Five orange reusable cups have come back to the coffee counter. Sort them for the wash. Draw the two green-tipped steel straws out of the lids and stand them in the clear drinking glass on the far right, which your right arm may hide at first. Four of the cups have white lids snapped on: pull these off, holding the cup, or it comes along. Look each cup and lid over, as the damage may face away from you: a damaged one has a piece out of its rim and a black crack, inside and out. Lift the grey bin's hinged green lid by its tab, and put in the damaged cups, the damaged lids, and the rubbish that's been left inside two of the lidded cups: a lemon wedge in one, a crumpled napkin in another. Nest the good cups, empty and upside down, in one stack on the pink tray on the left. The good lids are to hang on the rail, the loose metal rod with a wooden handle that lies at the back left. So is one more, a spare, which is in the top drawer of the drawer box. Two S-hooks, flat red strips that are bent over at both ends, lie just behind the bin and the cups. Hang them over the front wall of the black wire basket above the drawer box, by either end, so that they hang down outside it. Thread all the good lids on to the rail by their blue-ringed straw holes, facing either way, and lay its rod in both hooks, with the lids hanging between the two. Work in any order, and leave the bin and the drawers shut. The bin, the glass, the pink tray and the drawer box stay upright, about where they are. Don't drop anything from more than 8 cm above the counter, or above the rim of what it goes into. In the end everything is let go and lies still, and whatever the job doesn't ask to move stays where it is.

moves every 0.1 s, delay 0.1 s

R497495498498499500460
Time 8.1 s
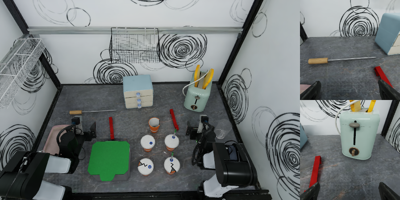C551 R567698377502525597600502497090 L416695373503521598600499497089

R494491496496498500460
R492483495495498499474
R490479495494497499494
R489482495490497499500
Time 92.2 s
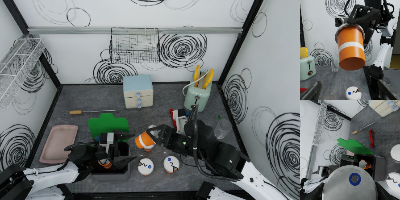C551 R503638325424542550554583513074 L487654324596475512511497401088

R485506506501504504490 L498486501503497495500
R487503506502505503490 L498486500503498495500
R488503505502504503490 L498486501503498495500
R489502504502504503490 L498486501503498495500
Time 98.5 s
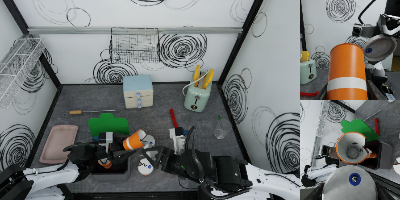C551 R501641308421538547550585514074 L487651324595472512512499401052

R513495502501507499490 L499498499
R513494502501507499490 L499498500
R512494501501506499490 L498498500
R511495497501505499490 L499498500
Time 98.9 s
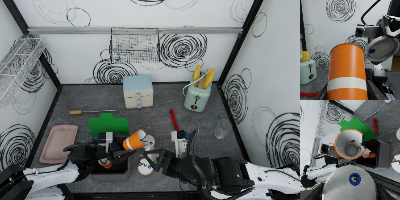C551 R502641306422539549551585513074 L487651324595472512512499401052

R510495500502505499490 L499498499
R510495503502506498490 L499498499
R510495506502506498490 L499498500
R509495506502505498490
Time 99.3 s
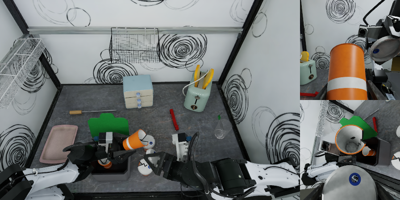C551 R502641304422539549550585513074 L487650324595471512512499401052

R508496506502504498490
R507496505502504498490
R507496505502503498490
R507496505501503498490
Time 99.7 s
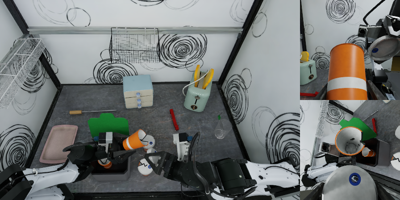C551 R503641305422539550550586512074 L487650324595471512512499401052

R506496504501503498490
R506496504501503498490
R506496504502503498490
R506496504502503498490
R506497504502503498490
R506497504502503498490
R506497504502503498490
R506497504502503498490
R506496504502503498490 L494503500500499503490
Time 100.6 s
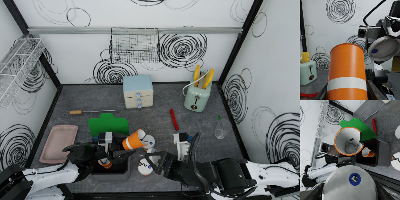C551 R503641305423539550550586512074 L486650324595471512513500401052

R505497504501502498490 L489506501500499506490
R504500507501501498490 L482513501499500511490
R504505509502499496490 L479524501497502517490
R503510513503496494490 L480534499495503521490
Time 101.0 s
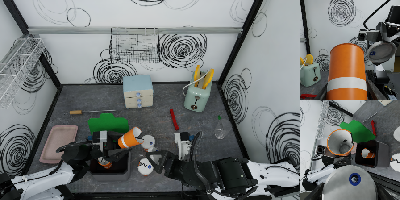C551 R504640306424539552551585511074 L481646324595471514516503401052

R502514514504493493490 L481539497493505524490
R499518514504490492490 L483541496491506524490
R496519512504487492490 L483539496491506523490
R494518511505484492490 L484535495491506521490
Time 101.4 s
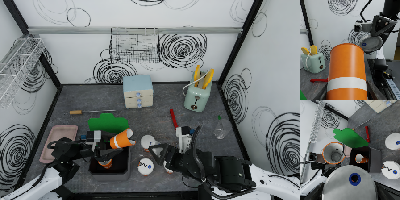C551 R507644313428543554557581512074 L473651325598487516517505402052

R493518511505483493490 L484533494492506520490
R492519512506481492490 L485531493492506519490
R491520514507480492490 L485529492492507518490
R491522518508478491490 L485528490492507516490
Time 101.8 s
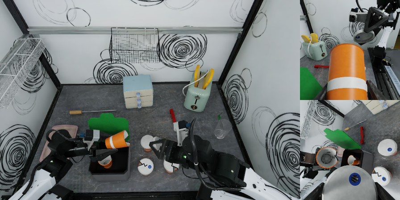C551 R508650321429548551564575519074 L468655326598504517517505402052

R492524521509477490490 L485526489492507515490
R494525521510476490490 L485525488492507515490
R494525521511475490490 L485522487493506514490
R496525519511475490490 L484523487492506515490
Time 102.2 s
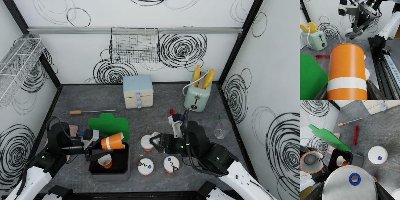C551 R509660331430556544570565530074 L463659327597519517516506401052

R499525519512475490490 L483523485492506515490
R502525518513475491490 L482522485492506518490
R504526517513476492490 L480522485491505521490
R506527515513476492490 L481522484491505524490
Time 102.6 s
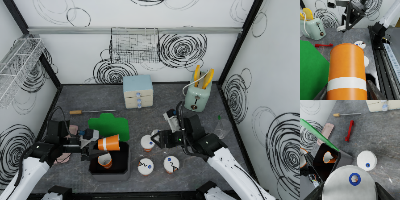C551 R511669339431563536571553546074 L458663327592535515514505401052

R508527513513477492490 L481522483491504526490
R510526512513477492490 L484521482490503527490
R512526510513477492490 L485519483490503527490
R514527507512477493490 L489518485489502528490
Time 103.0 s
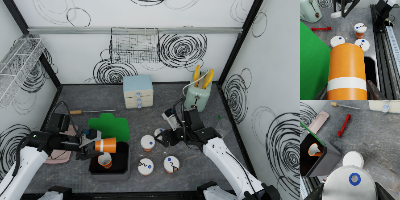C551 R515678346432567530567540562074 L453666326580558513512505401052

R515527504512477493490 L489518487489501528490
R517528501511477493490 L492516489489499529490
R518529498510477494490 L492516490489497529490
R519530496509478494490 L495515491489496529490
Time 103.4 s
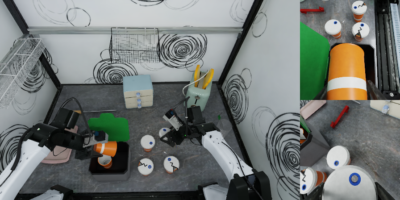C551 R521686351435571527559525577074 L452668325562578509508506400052

R520530493508478494490 L495515492490495530490
R519529492508478494490 L497514493490495530490
R519529492508478495490 L498513493491495530490
R517529492507479496490 L498512493491494531490
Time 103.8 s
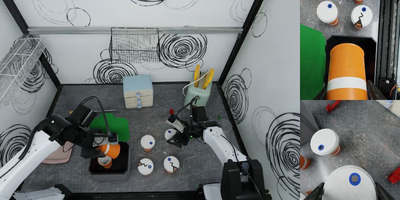C551 R529695353438575524546510588074 L455670326539592507507505400052

R516529491506480496490 L497511492492494531490
R511527490504483498490 L495513493492494528490
R507526490502486499490 L492516492493494526490
R503525490501490501490 L491526493493495521490
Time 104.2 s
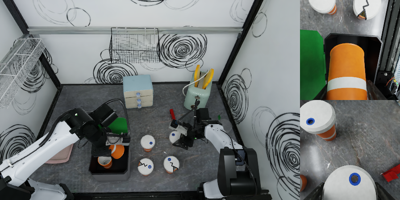C551 R535703354440578520532500595074 L459672327516599506508505400052

R501525492500493502490 L492534494493497517490
R500524492499496503490 L493540495493497514490
R499521493499497503490 L494542494493498512490
R498517493499498503490 L497536494494499509490
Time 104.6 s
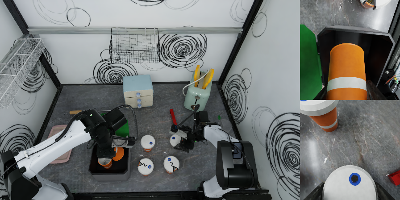C551 R536710353441578518526498596074 L458680327502600504511504401052

R498515494498499504490 L498530495494500507490
R497514493497499504490 L497526494494500506490
R497513492497499504490 L496525493494500507490
R497511491497500504490 L495523491494500507490
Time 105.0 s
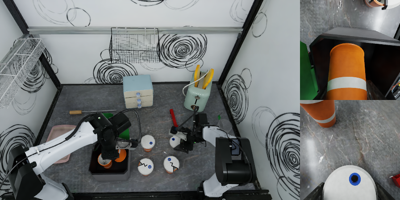C551 R536714354441578518525496597074 L460687329500600503511503401052

R497509491497500504490 L494521491493500507490
R497508491496500504490 L493518490493500506490
R497509490495499504490 L492518489493500507490
R497511490495499504490 L492518489493500507490
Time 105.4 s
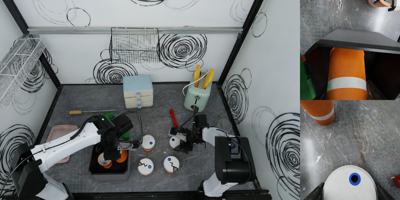C551 R537716354441578520525495597074 L461691330499600504511504401052

R497512489495500504490 L492519489493500507490
R497509489495500504490 L492517488493500507490
R497506489495500504490 L491514487493500506490
R497504490495499504490 L491511487493500506490
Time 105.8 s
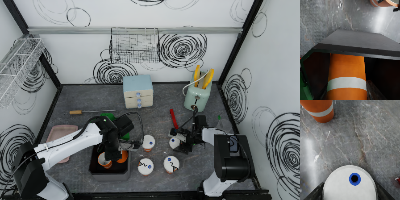C551 R537718354441578519525495597074 L461693330498600503511504401052

R497504489495500504490 L490511487493500506490
R497504489495500504490 L490510487493500506490
R497503489495500504490 L490510487493500506490
R497503489495500504490 L489510486493500507490
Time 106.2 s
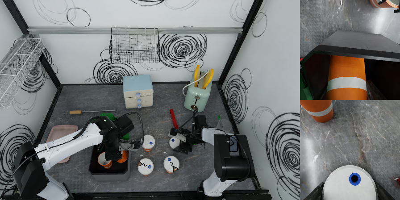C551 R537718355441578520525495597074 L462693330498600504511504401052

R497503488495500504490 L489510486493500507490
R497503488495500504490 L489510486493500506490
R497503488495500504490 L489510486492500506490
R497503488495500504490 L489510486492500506490
R497503488495500504490 L489510487493500506490
R497502490495500504490 L489510487493500506490
R497501492496499503490 L489510487493500506490
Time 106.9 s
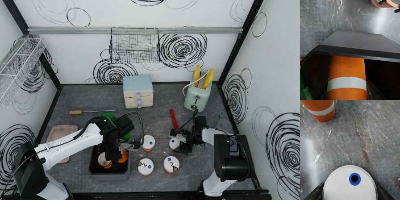C551 R536719354440578519525496597074 L462693330498600504512504401052

R498501494497499502490 L489510487493500506490
R498501495497499502490 L489510487493500506490
R498501496498500502490 L489509486492500506490
R498501496 L489509486492500506490
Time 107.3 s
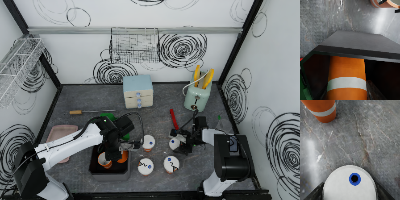C551 R536719353439577518525497597074 L462694330498600504512504401052

R498501496 L489509486492500506490
R499500496 L489509487493500507490
R499500496 L489509487493500507490
R499500497 L489509487493500506490
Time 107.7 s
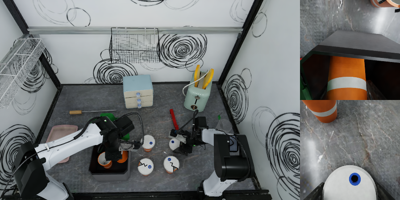C551 R536719353439577518525498597074 L462694330498600504512504401052

R499500497 L490508488493500506490
R499500497 L490507488494500506490
R499500497 L490507489494500506490
R499500497 L490506489494500505490
R499500497 L491506489494500505490
R499500498 L491506489494501505490
R499501498 L490506489494501505490
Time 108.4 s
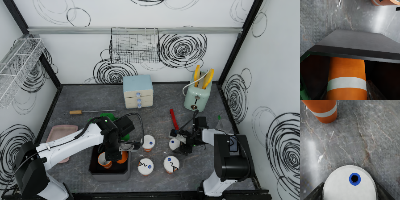C551 R536719353438577518525498597074 L461694330497600503512503401052

R499501498 L490506489494500505490
R500501498 L490506489494500505490
R500501498 L490506489494501505490
R500501498 L490506489494501505490
R499501498 L491506489494501505490
R499501498 L491506489494501505490
L490506489494501505490
L490506489494500505490
R499501499499499500517 L490506489494500505516
R500501499499499500517 L491506489494501505516
R500500499499499500513 L490506489494501505514
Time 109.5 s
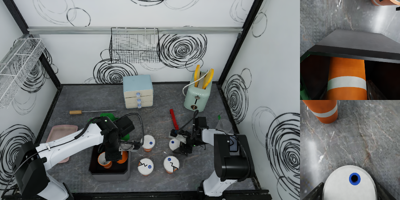C551 R536719352438577517525499597082 L461694330497600503512503401060

L490506489494501505500
L490506489494501505500
R500499502 L490506489494501505500
R500499502 L491506489494501505500
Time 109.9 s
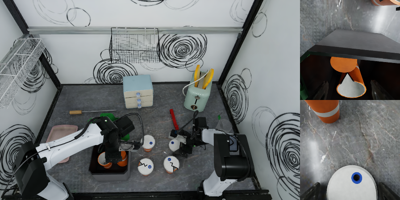C551 R536719351438577516525500597089 L461694330497600503512503401067

R500499503 L492506490495500505500
R500494502 L494495491496500503500
R500489502 L495485491497500502500
R501480503 L496469490
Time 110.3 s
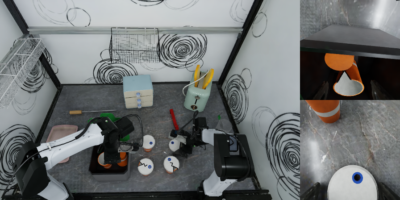C551 R536719351438577515525501597089 L459695328493600500512500401067

R501471505 L499455491500500499500
R499462506503500500500 L495454492501499496500
R497458505 L487459491501498496500
R491461502 L473472493501496493500
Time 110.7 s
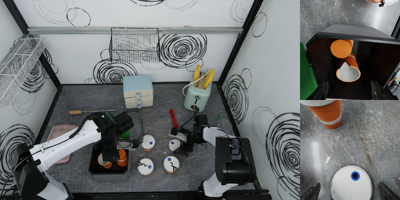C551 R536713351438577515525501597089 L460684327495600501511502401067

R486464501 L465481498501494490500
R483472500 L458489502502493487500
R483478502500501501500 L458494501502495485500
R487483503 L468496502503497485500
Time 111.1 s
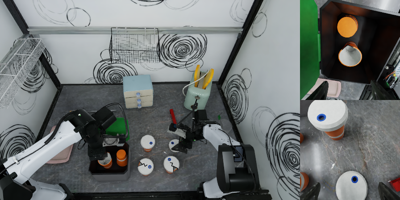C551 R532704351437576515524501597089 L447678327503600504521503402067

R484481505 L471496504504498484500
R480478507502501501500 L471496505505499483500
R482478508503501501500 L477497505504500485500
R478476507503502500500 L478496504505500484500
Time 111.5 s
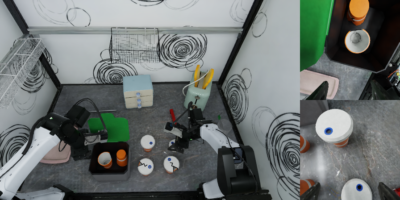C551 R527702350436576512523505597089 L433678328515599508532503405067

R472474504503503500500 L477495504506500482500
R465471502504503499500 L472495504507497480500
R466472503505504498500 L476493503509498480500
R476477507506505498500 L489493501508502483500
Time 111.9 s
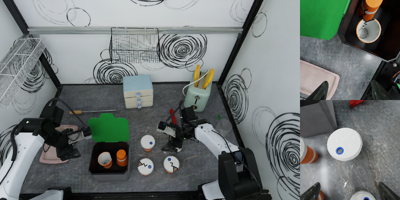C551 R517697347435575508521507598089 L420677330527595514542502409067

R481480510506506498500 L494493501509502484500
R485481510507506498500 L496493499508501484500
R484480510508505498500 L494493498508498484500
R487480511508504499500 L499493498507500486500
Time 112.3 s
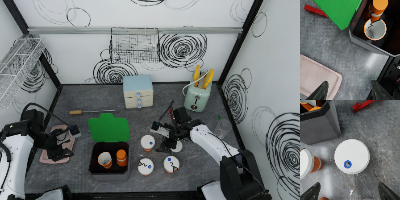C551 R511695345437577508523508597089 L414677330537590522548502412067

R489480513509504500500 L502493498507500487500
R490481513509504500500 L503493498506499487500
R489481511509503500500 L502493498506498487500
R488480511509503500500 L502493498506497487500
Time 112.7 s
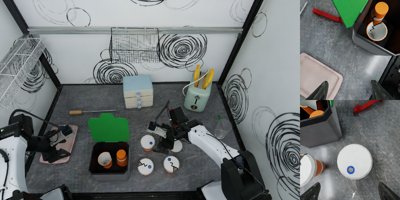C551 R508694344438578509524508597089 L410676330543586529552502415067

R490480513509503501500 L504494499505499489500
R491480513509503501500 L504494499504499489500
R490480513509503501500 L504494499505499489500
R491480512509503501500 L504495499504499490500
